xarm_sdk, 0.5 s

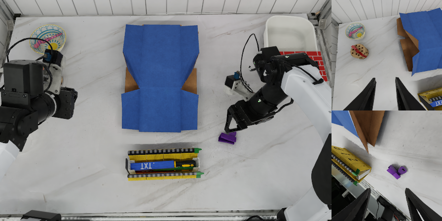R 276 -195 99, -20 38 -90, 40 -81 -43, 74. L 324 256 199, 62 -11 -77, -18 -98 0, 41. Camera -7 6 846, 40 0 -91, -1 -100 0
right.set_servo_cartesian([275.6, -194.5, 99.5, -154.5, 0.6, 26.7])
right.set_gripper_position(670)
left.set_servo_cartesian([324.3, 256.0, 199.2, 180.0, -39.4, -10.3])
left.set_gripper_position(375)

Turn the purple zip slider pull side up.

right.set_servo_cartesian([281.9, -195.5, 76.8, -172.1, 19.7, -11.3])
right.set_gripper_position(679)
left.set_servo_cartesian([324.2, 256.1, 198.9, 180.0, -39.4, -10.3])
left.set_gripper_position(386)
